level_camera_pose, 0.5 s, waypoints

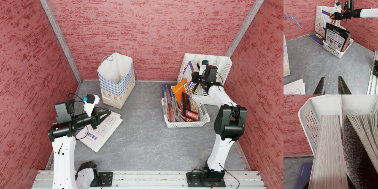R 389 660 739, -8 44 90, 99 15 2, 36. L -154 575 367, 80 26 54, 59 -23 -78, 21. Camera 885, 2 77 64, 100 -2 0
R597665435492544590599515502036 L461644342580526554559477422021

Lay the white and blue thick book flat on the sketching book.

R597665435492544590599515502000 L463635343582522553555495417020
